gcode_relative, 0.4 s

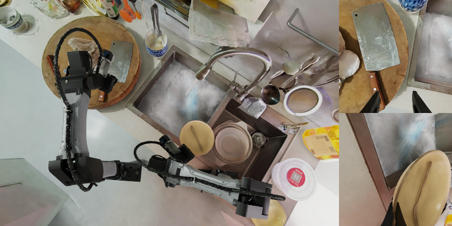R 127 -66 92, 51 -21 -83, 58 -63 52, 3. L 385 261 210, 46 -17 -87, -35 -94 0, 46. Camera 101 -3 952, 20 1 -98, 7 -100 0

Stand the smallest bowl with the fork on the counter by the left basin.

T1 G91 G1 X-32.8 Y63.9 Z-10.1 A0.1 B0.3 C23.5 S0.0
T2 G91 G1 X0.0 Y0.0 Z0.0 A0.0 B0.0 C0.0 S46.2
